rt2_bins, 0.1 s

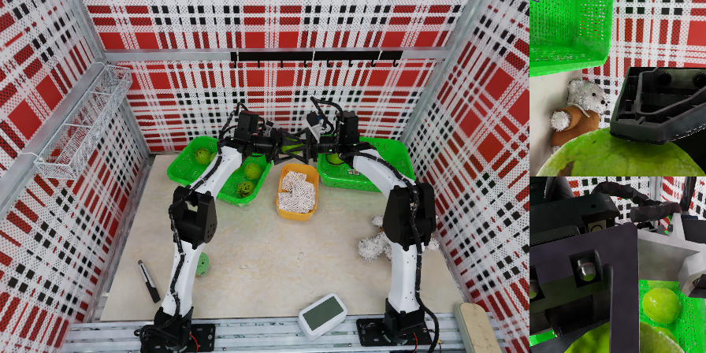R 505 -38 272, 23 96 -18, 97 -25 -8, 75. L 501 -48 260, 14 -95 -27, 3 -27 96, 60. Camera -157 71 883, 65 -2 -76, -3 -100 0

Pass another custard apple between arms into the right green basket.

0 127 128 128 128 128 128 164 128 128 128 128 128 129 201
